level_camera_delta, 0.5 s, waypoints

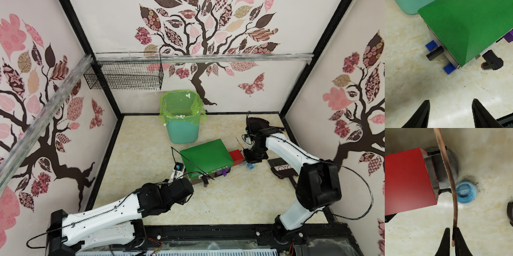R 286 786 437, -1 100 8, 99 -1 16, 8. L -65 725 287, 20 77 60, 95 -1 -30, 54. Camera 889, -1 76 64, 100 1 0

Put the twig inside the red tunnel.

R499522498500498500492 L500500500500500500501
